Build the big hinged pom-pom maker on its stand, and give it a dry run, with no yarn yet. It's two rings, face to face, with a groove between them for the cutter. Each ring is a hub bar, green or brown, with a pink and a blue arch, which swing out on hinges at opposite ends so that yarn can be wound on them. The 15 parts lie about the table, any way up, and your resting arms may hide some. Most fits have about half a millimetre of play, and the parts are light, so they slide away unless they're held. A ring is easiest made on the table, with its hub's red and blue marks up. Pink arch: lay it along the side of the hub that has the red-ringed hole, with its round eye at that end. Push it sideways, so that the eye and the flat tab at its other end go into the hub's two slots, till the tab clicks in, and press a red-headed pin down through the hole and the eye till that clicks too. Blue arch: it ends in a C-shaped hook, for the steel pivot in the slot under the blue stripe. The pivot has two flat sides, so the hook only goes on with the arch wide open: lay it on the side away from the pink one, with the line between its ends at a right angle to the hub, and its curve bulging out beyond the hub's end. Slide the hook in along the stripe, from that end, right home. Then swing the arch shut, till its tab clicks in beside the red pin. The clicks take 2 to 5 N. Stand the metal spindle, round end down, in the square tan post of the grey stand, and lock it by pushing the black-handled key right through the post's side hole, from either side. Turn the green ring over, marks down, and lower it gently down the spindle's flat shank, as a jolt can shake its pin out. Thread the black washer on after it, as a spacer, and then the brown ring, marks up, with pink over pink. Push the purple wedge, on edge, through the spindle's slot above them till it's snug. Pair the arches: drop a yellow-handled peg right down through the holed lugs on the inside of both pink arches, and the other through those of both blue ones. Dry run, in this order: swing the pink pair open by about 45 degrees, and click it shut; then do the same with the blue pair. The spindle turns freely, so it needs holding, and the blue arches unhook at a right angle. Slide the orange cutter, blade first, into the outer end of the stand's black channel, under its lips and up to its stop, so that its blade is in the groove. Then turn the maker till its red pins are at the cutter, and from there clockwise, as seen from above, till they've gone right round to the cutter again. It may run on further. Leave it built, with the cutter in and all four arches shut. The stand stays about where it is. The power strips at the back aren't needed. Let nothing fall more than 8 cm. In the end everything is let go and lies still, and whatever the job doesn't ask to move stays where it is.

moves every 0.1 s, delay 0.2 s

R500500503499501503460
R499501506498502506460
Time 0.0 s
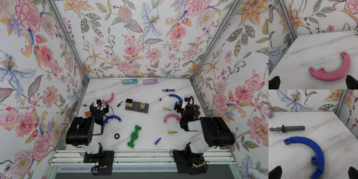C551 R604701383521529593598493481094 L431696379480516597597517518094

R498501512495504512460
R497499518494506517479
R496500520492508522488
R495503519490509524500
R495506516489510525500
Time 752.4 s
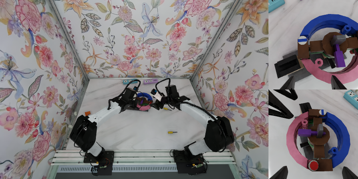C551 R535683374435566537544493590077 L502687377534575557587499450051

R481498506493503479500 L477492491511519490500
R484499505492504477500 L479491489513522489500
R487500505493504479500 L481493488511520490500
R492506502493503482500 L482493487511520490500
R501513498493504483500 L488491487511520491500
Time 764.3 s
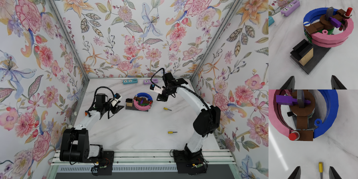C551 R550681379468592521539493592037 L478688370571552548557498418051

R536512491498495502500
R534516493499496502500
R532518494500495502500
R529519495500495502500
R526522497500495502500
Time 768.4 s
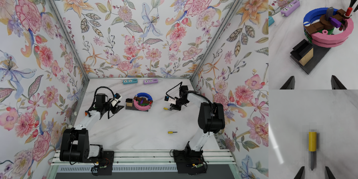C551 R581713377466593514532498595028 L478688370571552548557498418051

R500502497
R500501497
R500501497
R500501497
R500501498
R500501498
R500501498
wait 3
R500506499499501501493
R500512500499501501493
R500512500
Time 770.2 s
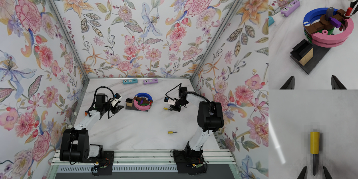C551 R581717376465593512532500595021 L478688370571552548557498418051

R498509501
R497509501
R497509501
R497508500
R498506499
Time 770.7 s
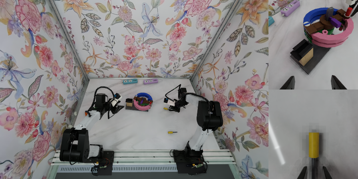C551 R581720377465593512533500595021 L478688370571552548557498418051

R498504499
R498503499
R498503498
R498503498
R499502499
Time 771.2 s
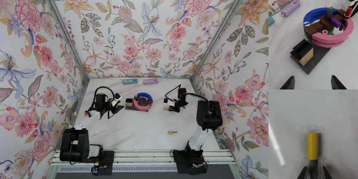C551 R581721377465593512533500594021 L478688370571552548557498418051

R498502500
R499502500
R499502499
R499502499
R498502499
R498502499
R499502499
R499502499
R499502499
R498502499500500500479
R498502499500500500479
R499502499500500500493
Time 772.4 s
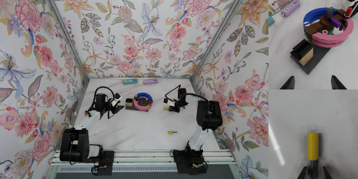C551 R581722377465593512533500594014 L478688370571552548557498418051

R499501499
R499501499
R499501499
R499501499
R499502498
R499501499
R499501499
R499501498
R500501498
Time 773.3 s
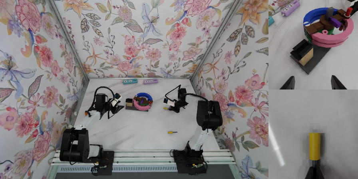C551 R581722377465593513533500594005 L478688370571552548557498418051

R500501498
R499501498
R500501498
R500501498
R500501498
R500501498
R500501498
R500495498 L506500498497499499485
R500489498 L511499495494499498485
R498476496500500500496 L523497490487497495492
R495464494500500502496 L532496486481496493500
R485457489504502506496 L538496482476494492500
R476455487508503511496 L537497482473492492500
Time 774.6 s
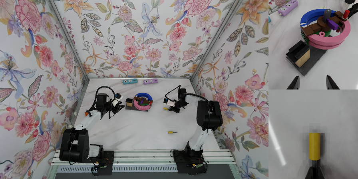C551 R580721375464593511533502594005 L482688369572552545557491418037

R477465488507503511496 L524500487478492494500
R473474485507503514496 L521501488479492495500
R470479485508505516496 L522502488478492495500
R471479485508504515496 L522501489480492496500
R467473488511505516496 L527501487479493495500
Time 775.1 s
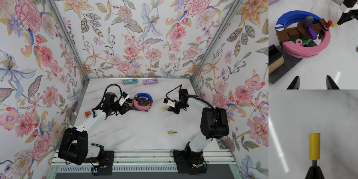C551 R574711369457589515536501593005 L494685364576554535557469424037

R466470492513505518496 L527504488477493495500
R469473492512505517496 L524505490478493496500
R468472491512505518496 L525505489477493496500
R466470492513506519496 L527505488476493496500
R469471493512505517496 L525505489479494497500
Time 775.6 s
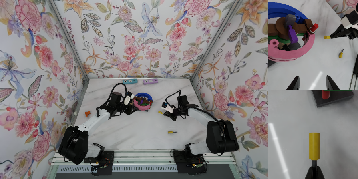C551 R562707357442578523540502591005 L506683358580554526556447437036

R467468493513506518496 L527505489478493496500
R466467495514507519496 L529504488477493496500
R471470495512506517496 L526503491480493496500
R478470501511507515496 L528503493482494496500
R484471508511507513496 L526504496484494496500
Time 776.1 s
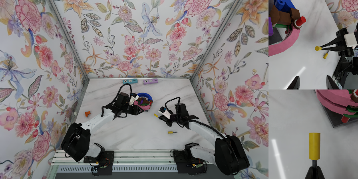C551 R550703347430565531543503590005 L516682353583554515554429455036

R487475508510507510496 L525504497487495497500
R492479510509506507496 L522507500491495498500
R497480514509505505496 L519507503495496499500
R499482515508504503496 L517508505497496500500
R500483513508503502496 L515508506498497500500
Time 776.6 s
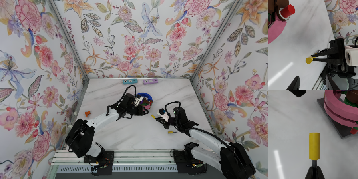C551 R544700344425555536546505589005 L525683350585552509552420469036

R500484512508503502496 L513508506499497500500
R500485512508503502496 L510506505
R500485512508503502496 L510506505
R500485511507503502496 L511507505
R501486511507503502496 L512509505
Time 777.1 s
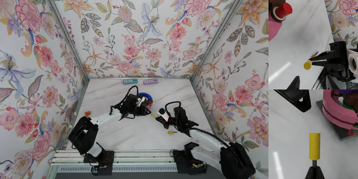C551 R544699345425554537547505588005 L529685350585551509552419472036

R501486511507503501496 L509509504
R501486511507503501496 L506507503
R500486510507502501496 L505505503
R500486510507502501496 L504505503
R500486510507502501496 L504505503
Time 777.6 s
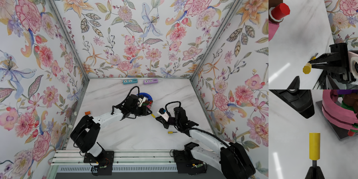C551 R544699345425554537547505588005 L531686351586551509551419472036

R500486510507502501496 L504505503
R500486510507502501496 L504505502
R500486510507502501496 L504505502
R500486510507502502496 L504506502
R500487509506502502496 L504506502
R500489507505501501496 L504506502
R500492505503501501496 L504506502
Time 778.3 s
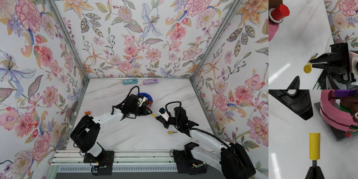C551 R544698346425553539548503588005 L531686351586551509551419472036

R499493505503501501496 L504506502
R499493504 L503505502
R499493504 L502503502
R500494504 L501500502
R500494504
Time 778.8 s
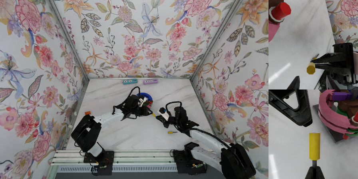C551 R544697347425552541549501587005 L532687351585552510553420472036

R500494503
R499494503
R499494503
R500495503
R500495503
R499495503
R499495503
R500495503
R500495503
R500495503
R499495503
R499495503
R499495503
R500495503
R500495503
R500496503
R499496502
R499496502
R499496502
R500496502
R500496502
R500496502
R500497502
R500497502
R499497502
R499497502
R499497502
R500497502
R500497502
R500497502
R499497501
R499497501
R499497501
R500497502
R500497502
R500497502
R499498501
R499498501
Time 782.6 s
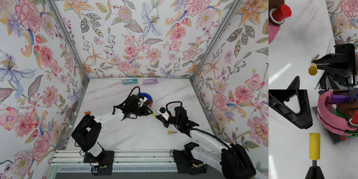C551 R544696347425551542549500587005 L532687351585552510553420472036

R499498501
R500498501
R500498501 L503502500
L505503499
L509505499
L511506500
L508503502
L507503503
L506502503
L506502503
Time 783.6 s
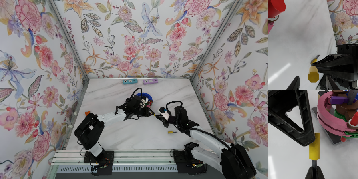C551 R544696347425551542549500587005 L535690350585553509553420472036

L506503502
L507503503
L505502502
L505501502
L503501502
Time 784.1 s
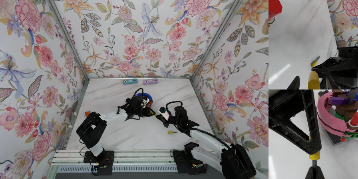C551 R544696347425551543549500587005 L537691351585552510553420472036

L502501502
hold
hold
hold
L500500501500500500464
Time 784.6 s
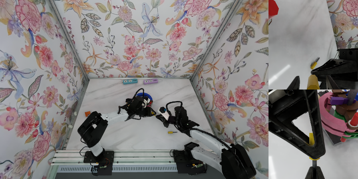C551 R544696347425551543549500587005 L539691352585552510553420472036

L500500500500500500464
L500500500500500500485
L500500500500500500488
L500500500500500500488
L500500500500500500488
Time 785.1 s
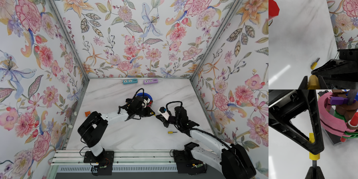C551 R544696347425551543549500587005 L539691352585552510553420472013

hold
hold
hold
hold
R500500500500500500516
R500500500500499500516
R500500500500500500512
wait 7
R506497496500500500516
R512493493500499500516
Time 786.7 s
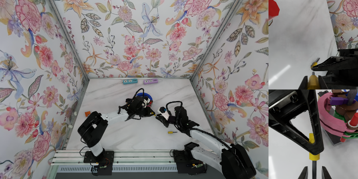C551 R544696347425550543549500587019 L539691352585552510553420472013

R517490489499499500509 L496494501501500501490
R518492486 L492488501502500503490
R512499485496496496500 L487476506505500508490
R507506486495495493500 L481465509508501513490
R503510489494495493500 L480463509509501513490
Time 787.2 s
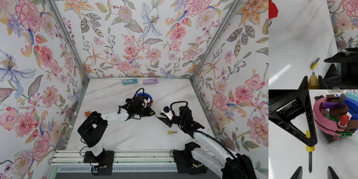C551 R549691346425548546551498586035 L539691352584553510554421472013

R505513489494495489500 L472467513510500516490
R507515489493494485500 L465478516509499521490
R508515490494495484500 L466488514507499521490
R510518489493495481500 L463491518507499522490
R512521486492494479500 L460500521507500525490
